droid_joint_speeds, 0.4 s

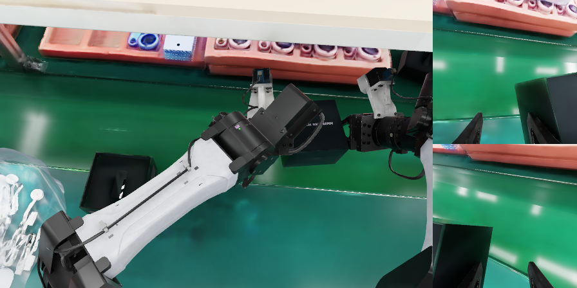R joints -18 108 96 -55 -33 -26, 446 -281 179, 48 41 -77, 33 -90 -28, 52. L joints -46 120 116 -51 -21 -43, 418 -110 201, 63 -14 -76, 0 -98 18, 51. Camera 85 -41 769, 45 4 -89, 9 -100 0

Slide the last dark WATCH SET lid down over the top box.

[0.15, -0.42, -0.25, 0.01, 0.03, 0.25, 0.45, 0.01, -0.38, -0.28, -0.10, 0.01, 0.10, 0.46]
